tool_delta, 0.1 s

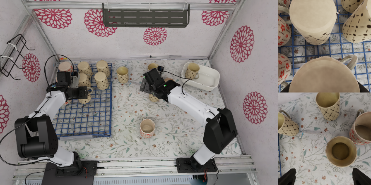R 76 737 488, -9 77 63, 96 23 -15, 91. L -334 802 488, 6 85 53, 100 -7 1, 74. Camera 913, 1 85 52, 100 -1 0

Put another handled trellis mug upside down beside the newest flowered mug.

R486522508484494491501 L505492508505507504459
